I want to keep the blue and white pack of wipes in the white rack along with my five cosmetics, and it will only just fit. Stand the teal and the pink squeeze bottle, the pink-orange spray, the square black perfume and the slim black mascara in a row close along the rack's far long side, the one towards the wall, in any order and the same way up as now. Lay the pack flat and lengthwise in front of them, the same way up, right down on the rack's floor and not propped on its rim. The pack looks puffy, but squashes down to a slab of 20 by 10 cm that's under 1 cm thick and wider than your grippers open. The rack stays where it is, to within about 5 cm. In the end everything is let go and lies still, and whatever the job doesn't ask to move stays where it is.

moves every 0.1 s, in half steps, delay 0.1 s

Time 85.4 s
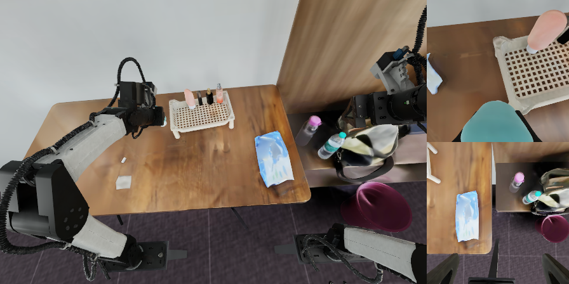C559 R586596324497588547600501505094 L437636367507576565599500489038

L560524580494558501490
L559530578494556501490
L547548576492550501490
L535566574490544498490
L519580562488534498490
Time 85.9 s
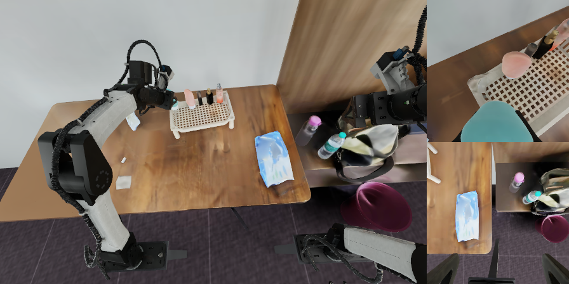C559 R586596324497588547600501505094 L448635386526574562591503458038

L505586552486524497490
L499580528486514497490
L499566516490510498490
L501558508491506496490
L500552510492504497490
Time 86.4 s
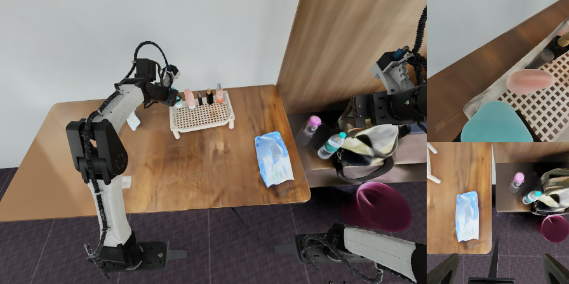C559 R586596324497588547600501505094 L449643395532576556585503448038

L500552512493504495490
L496556509492502497490
L496556509492502497490
L496552509492502497490
L496548511495502495490
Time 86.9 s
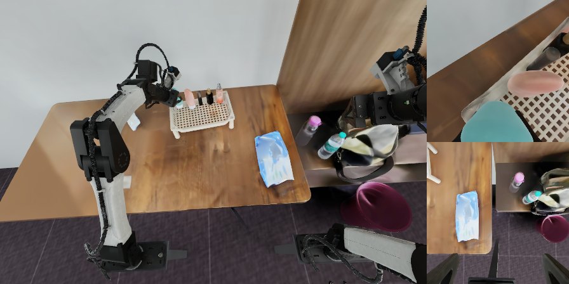C559 R586596324497588547600501505094 L449646397533576556585502447038

L496544509495502495490
L497542508495502495490
L499542508495502495490
L499540506495502495490
L499540506495502495490
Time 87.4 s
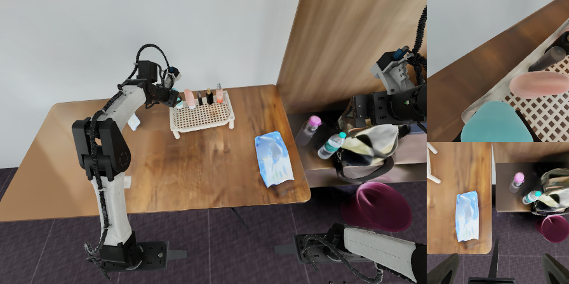C559 R586596324497588547600501505094 L449647397533577555585502447038

L499540506494502497490
L499536506
L499522504
L502506502
L502506500
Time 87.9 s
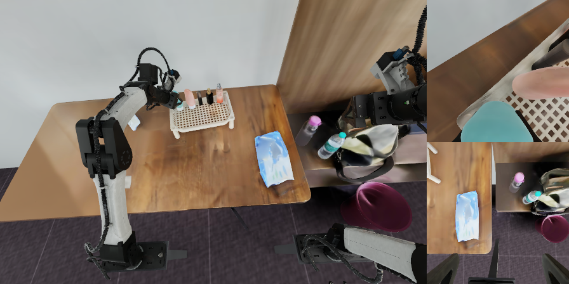C559 R586596324497588547600501505094 L448651398534577553584500446038

L502506500
L502506500
L502506500
L502506500
L502506498
L502506498
L502506498
L500506498
R494510509498506502500 L500506498498500500536
R489522516498510502500 L500506498498500500536
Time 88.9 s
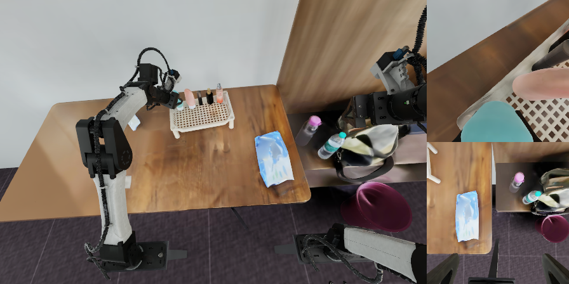C559 R586596324497588547600501504094 L448651398535577554584500446044

R479548537493524505500 L501504496498500500523
R471572556489536504500 L501492496
R468590575487550506500 L499474494
R470600588487560506500 L498462489
R471604592489566506500 L488434475
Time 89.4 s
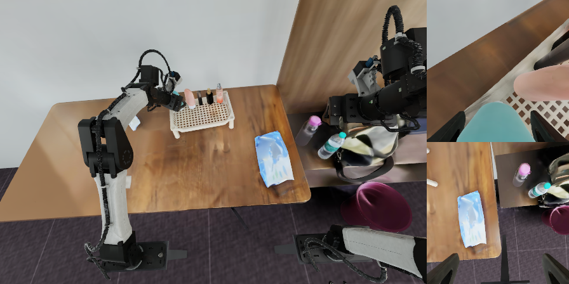C559 R578607330499592540600504492094 L448653398534578553584499446073

R470602594491570504500 L481406460
R469600592491570504500 L472378434504502501500
R467602592491570504500 L465356414508504503500
R465598591493570505500 L475364392515512509500
R464586595495568503500 L492388380520522512500
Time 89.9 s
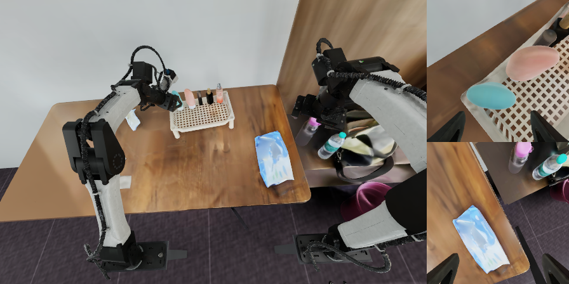C559 R570630346508597524590503456094 L445643390534578552584500445073

R462582595497568504500 L511428364525530519500
R461586588493566503500 L525448366533538522500
R467588567491560502500 L530454371538542525500
R473586548489554502500 L539446379546544527500
R486578510492540499500 L540442381550544527500
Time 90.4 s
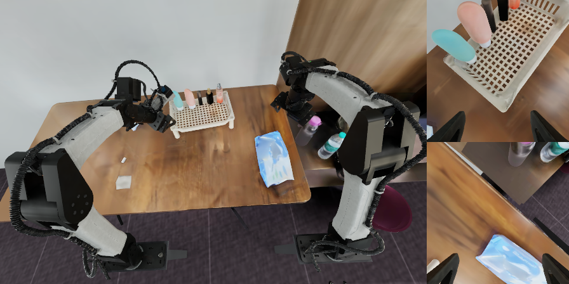C559 R561649364511598515568503427094 L446638361535578552571514431073

R494568489494530499500 L534444380550544527500
R500562469494518497500 L530448380548542529500
R504562458495510495500 L526456379545540531500
R505544464499506496500 L523464384542536528500
R502520476 L520470392540534528500
